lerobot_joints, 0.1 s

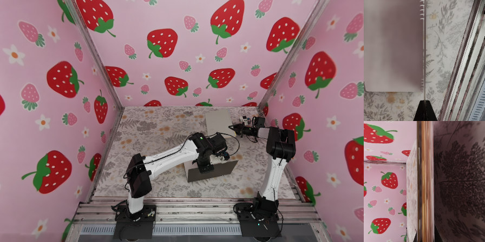R joints -14 134 82 0 -70 32, 507 -271 51, 44 86 -27, -1 -29 -96, 9. L joints -62 108 103 -76 5 17, 168 -44 174, -1 -18 -98, -98 -18 4, 3. Camera -113 68 887, 63 0 -77, 0 -100 -1
{"right_j1.pos": -13.7, "right_j2.pos": 133.8, "right_j3.pos": 82.2, "right_j4.pos": -0.4, "right_j5.pos": -70.1, "right_j6.pos": 32.3, "right_grip.pos": 9, "left_j1.pos": -62.2, "left_j2.pos": 107.7, "left_j3.pos": 102.6, "left_j4.pos": -75.9, "left_j5.pos": 5.3, "left_j6.pos": 16.9, "left_grip.pos": 3}

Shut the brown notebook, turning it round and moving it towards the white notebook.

{"right_j1.pos": -13.7, "right_j2.pos": 133.8, "right_j3.pos": 82.2, "right_j4.pos": -0.4, "right_j5.pos": -70.1, "right_j6.pos": 32.3, "right_grip.pos": 0, "left_j1.pos": -57.1, "left_j2.pos": 109.4, "left_j3.pos": 103.1, "left_j4.pos": -77.9, "left_j5.pos": 10.5, "left_j6.pos": 8.6, "left_grip.pos": 0}
